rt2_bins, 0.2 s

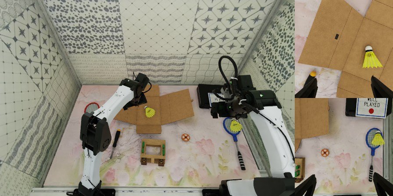R 296 -290 287, 41 0 -91, 0 -100 0, 91. L 440 136 168, 37 14 -92, 39 -92 2, 85. Camera -109 49 882, 64 1 -77, 0 -100 0

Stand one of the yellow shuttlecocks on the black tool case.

0 128 128 128 128 128 128 0 133 109 115 130 126 134 20
